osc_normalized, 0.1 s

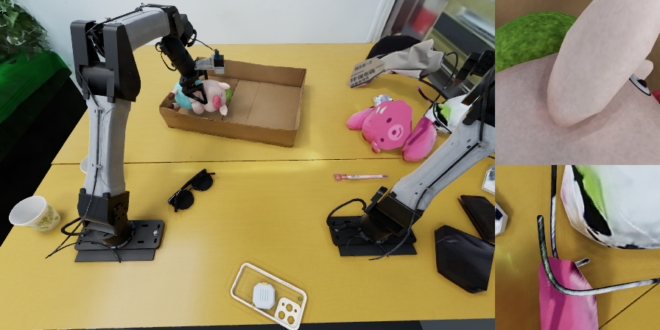R 285 -592 209, 39 -23 -89, -62 -79 -7, 90. L 453 133 93, 0 -41 -91, -100 -1 0, 84. Camera -198 3 551, 60 -1 -80, -2 -100 0

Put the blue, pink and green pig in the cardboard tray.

[0.000, 0.000, 0.000, 0.000, 0.000, 0.000, -0.90, -0.002, 0.000, 0.004, 0.008, -0.003, 0.000, -0.26]
